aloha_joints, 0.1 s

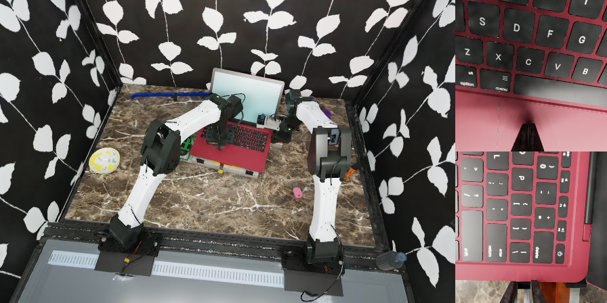R joints 9 130 107 -60 -19 -70, 450 -176 52, 5 34 -94, 98 -18 -2, 12. L joints -34 138 123 -75 0 -34, 386 40 58, 0 0 -100, -1 -100 0, 0. Camera -175 -28 909, 54 4 -84, 9 -100 2
[-0.599, 2.406, 2.155, -1.313, -0.008, -0.591, 0.00, 0.165, 2.273, 1.860, -1.047, -0.332, -1.214, 0.13]

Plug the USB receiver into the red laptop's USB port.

[-0.599, 2.415, 2.152, -1.314, -0.014, -0.593, 0.00, 0.165, 2.273, 1.860, -1.048, -0.332, -1.212, 0.27]
